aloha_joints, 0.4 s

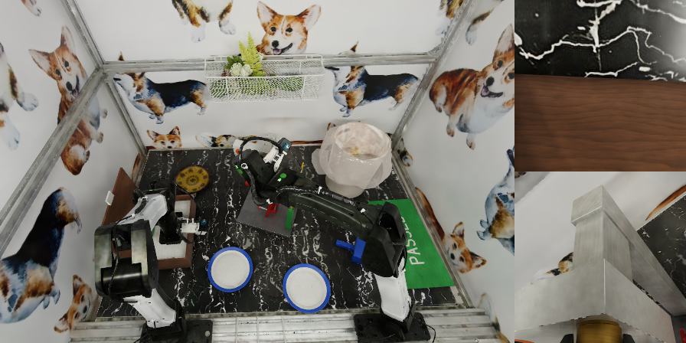R joints 52 117 110 -32 49 68, 430 42 271, 91 -6 -42, -30 -79 -53, 26. L joints 7 96 59 -52 -1 91, 279 339 53, 1 1 -100, -100 -9 -1, 20. Camera -128 69 894, 63 -1 -77, -3 -100 -1
[0.117, 1.672, 1.034, -0.915, -0.013, 1.594, 0.22, 0.906, 2.037, 1.918, -0.551, 0.861, 1.181, 0.29]

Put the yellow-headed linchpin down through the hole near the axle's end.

[0.118, 1.674, 1.035, -0.911, -0.013, 1.599, 0.00, 0.906, 2.039, 1.920, -0.555, 0.863, 1.180, 0.54]
